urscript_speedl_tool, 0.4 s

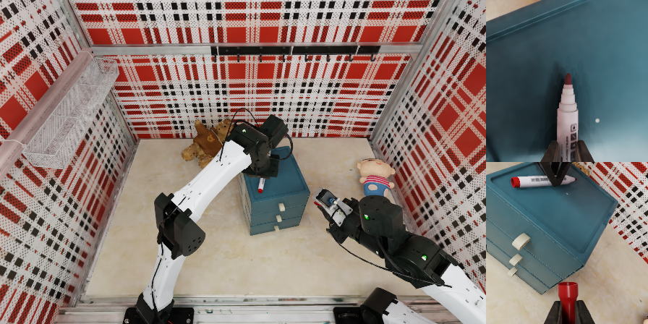R 212 603 349, -43 49 76, 66 -42 63, 11. L 61 640 493, 17 92 35, 97 -10 -21, 14. Camera 881, 0 77 64, 100 1 0

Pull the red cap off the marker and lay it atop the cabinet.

speedl(in_tool([0.000, 0.000, 0.000, 0.00, 0.00, 0.00]), a=5) # right
rq_move(255) # right
speedl(in_tool([0.003, 0.001, -0.001, -0.01, 0.01, 0.00]), a=5) # left
rq_move(152) # left
